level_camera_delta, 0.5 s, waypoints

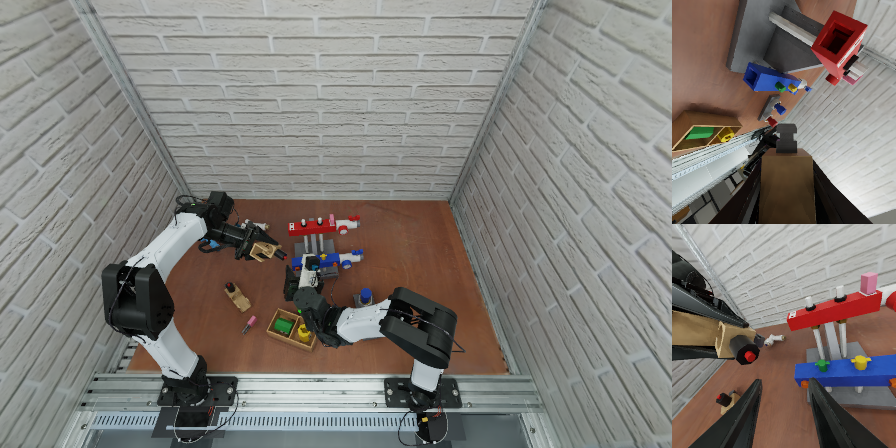R -118 721 431, -36 15 92, 88 37 29, 47. L -194 678 473, 84 55 -1, 45 -68 58, 37. Camera 889, 0 77 64, 100 0 0

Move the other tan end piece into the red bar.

R515441465483503581501 L523471499432467483463
